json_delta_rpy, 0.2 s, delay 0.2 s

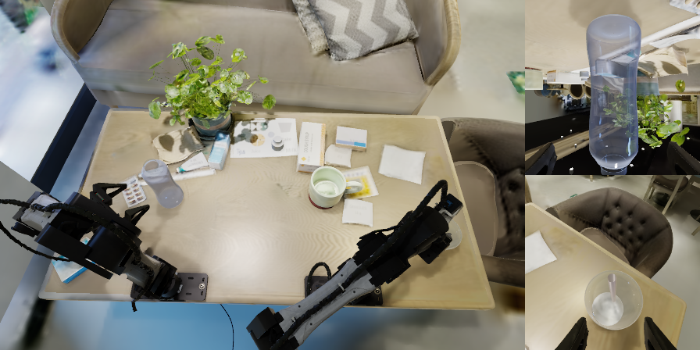R 113 -421 184, 42 -76 -50, -81 -56 17, 48. L 195 320 143, 68 -56 -47, 63 78 -1, 92. Camera -148 -42 905, 48 3 -88, 3 -100 -2

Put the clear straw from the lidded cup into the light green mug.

{"right": {"position": {"x": 9.4, "y": -17.2, "z": -17.6}, "rotation": {"roll": 0.7, "pitch": 0.7, "yaw": -0.3}, "grip": 0.41}, "left": {"grip": 1.00}}
